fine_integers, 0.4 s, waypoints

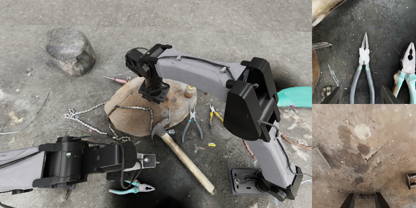R 295 4 266, 0 1 -100, -38 -93 -1, 29. L 52 66 295, 4 -40 -91, -100 -4 -3, 55. Camera 37 -12 808, 40 1 -92, 3 -100 0
29483,438,26560,-30688,6047,-4,2869,5215,6550,29511,20362,-19766,4564,5481

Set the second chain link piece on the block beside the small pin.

29347,174,26352,-30821,6075,97,1776,5204,6570,29497,20365,-19774,4545,5452
